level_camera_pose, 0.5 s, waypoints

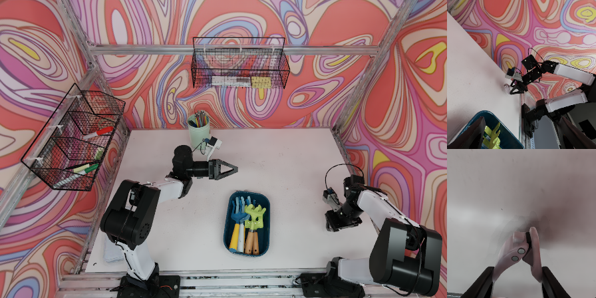R 426 842 311, 1 100 -2, 98 -1 20, 50. L 37 660 449, 100 1 2, 2 -78 -63, 81. Camera 887, 0 77 63, 100 0 0
R606711328501600498598499520050 L509665362600501502502422437081

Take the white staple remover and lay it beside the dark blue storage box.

R607716325502600492598500522072 L509665362600500502502422437082
